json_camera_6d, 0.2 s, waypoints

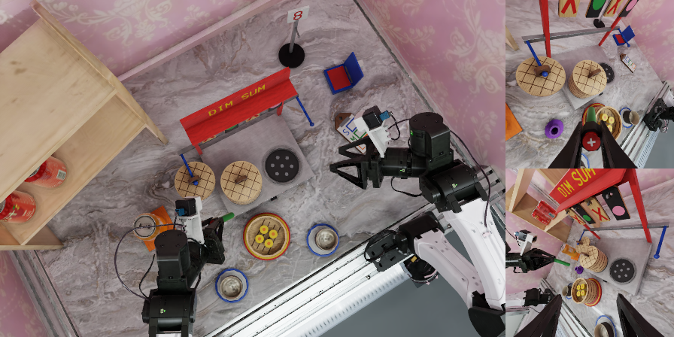R 183 -19 897, -89 -5 46, 42 -53 74, 67. L -81 119 928, 35 -52 78, 91 -1 -41, 22. Camera 1144, 0 -18 -98
{"right": {"position": [0.183, -0.019, 0.897], "rotation": [-0.209, -0.845, -0.492, 0.415, -0.532, 0.738], "gripper": 0.067}, "left": {"position": [-0.081, 0.119, 0.928], "rotation": [-0.219, -0.854, -0.472, 0.912, -0.006, -0.411], "gripper": 0.022}}

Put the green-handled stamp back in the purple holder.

{"right": {"position": [0.215, -0.021, 0.921], "rotation": [-0.369, -0.602, -0.708, 0.467, -0.778, 0.419], "gripper": 0.074}, "left": {"position": [-0.110, 0.155, 0.958], "rotation": [0.029, -0.953, -0.301, 0.995, 0.056, -0.079], "gripper": 0.009}}
